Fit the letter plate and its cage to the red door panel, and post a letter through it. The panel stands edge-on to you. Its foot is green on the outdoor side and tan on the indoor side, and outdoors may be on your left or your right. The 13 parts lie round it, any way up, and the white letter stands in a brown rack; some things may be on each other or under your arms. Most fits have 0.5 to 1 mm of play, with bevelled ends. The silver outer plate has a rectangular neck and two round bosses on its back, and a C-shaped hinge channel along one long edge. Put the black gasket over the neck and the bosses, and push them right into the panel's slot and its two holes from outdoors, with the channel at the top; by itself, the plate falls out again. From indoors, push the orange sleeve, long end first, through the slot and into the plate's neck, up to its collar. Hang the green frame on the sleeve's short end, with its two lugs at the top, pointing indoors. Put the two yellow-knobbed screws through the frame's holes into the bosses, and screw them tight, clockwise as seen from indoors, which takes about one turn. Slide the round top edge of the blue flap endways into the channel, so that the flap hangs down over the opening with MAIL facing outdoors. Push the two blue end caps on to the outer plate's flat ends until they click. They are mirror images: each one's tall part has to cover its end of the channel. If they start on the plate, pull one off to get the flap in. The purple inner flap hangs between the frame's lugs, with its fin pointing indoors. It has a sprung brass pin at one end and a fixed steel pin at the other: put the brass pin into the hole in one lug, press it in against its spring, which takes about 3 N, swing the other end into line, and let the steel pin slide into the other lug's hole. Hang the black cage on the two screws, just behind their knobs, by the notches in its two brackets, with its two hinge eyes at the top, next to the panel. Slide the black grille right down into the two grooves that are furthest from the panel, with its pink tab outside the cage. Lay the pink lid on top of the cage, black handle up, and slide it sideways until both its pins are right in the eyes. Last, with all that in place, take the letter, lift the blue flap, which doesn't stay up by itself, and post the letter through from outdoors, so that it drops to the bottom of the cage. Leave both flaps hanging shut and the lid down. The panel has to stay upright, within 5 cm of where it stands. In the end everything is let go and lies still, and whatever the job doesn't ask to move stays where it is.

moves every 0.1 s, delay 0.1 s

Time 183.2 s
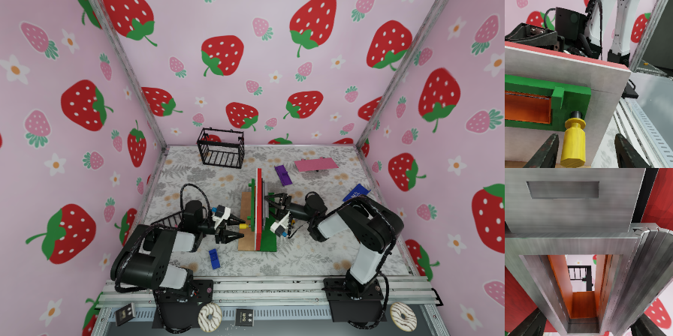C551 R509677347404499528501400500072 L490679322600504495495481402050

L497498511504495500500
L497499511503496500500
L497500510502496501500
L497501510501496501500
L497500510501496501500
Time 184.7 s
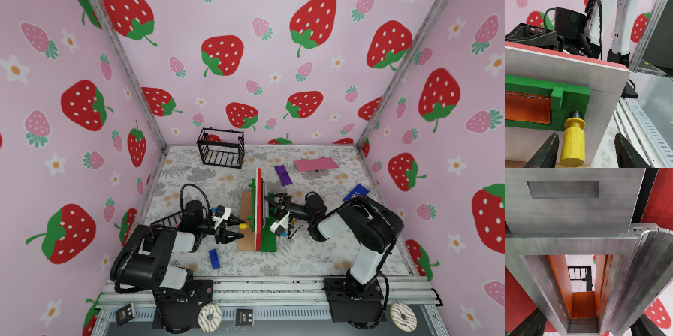C551 R509677347404499528501400500072 L490679322600504495495481402050

L497498512503495500500
L497500511502496501500
L497500511502496501500
L497500511502496501500
L497498512503495500500
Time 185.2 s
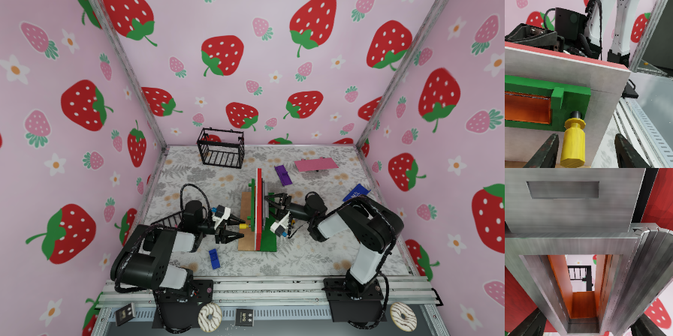C551 R509677347404499528501400500072 L490679322600504495495481402050

L497497512504495500500
L497497512504495500500
L497499511503496500500
L497500511502496501500
L497500511502496501500
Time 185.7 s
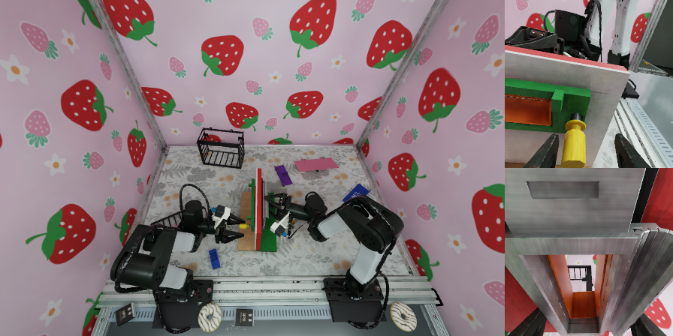C551 R509677347404499528501400500072 L490679322600503495495483402050

L497500511502496501500
L497498511503495500500
L497497512504495500500
L497497512504495500500
L497499511503496500500
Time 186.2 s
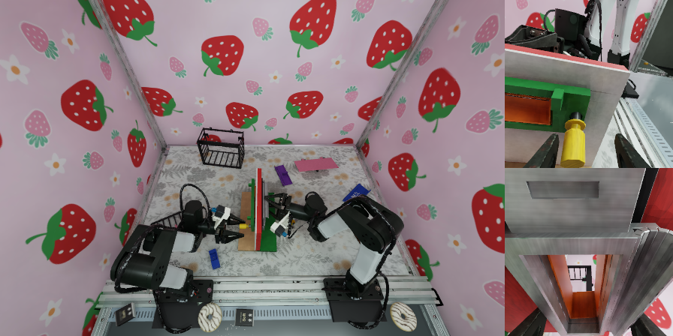C551 R509677347404499528501400500072 L490679322600503495495482402050

L497500511502496501500
L497500511502496501500
L497500511502496501500
L497498512503495500500
L497497512504495500500
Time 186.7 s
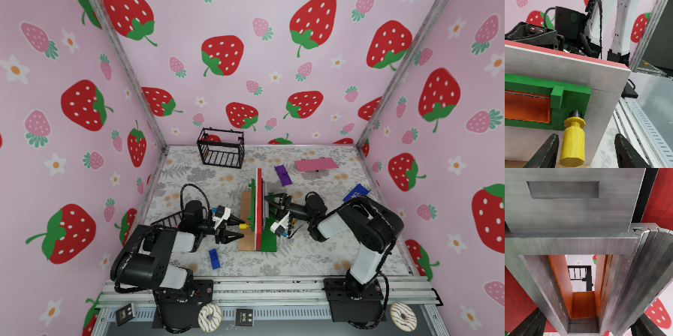C551 R509677347404499528501400500072 L490679322600504495495481402050

L497497512504495500500
L497499511503496500500
L497500511502496501500
L497500511502496501500
L497500511502496501500
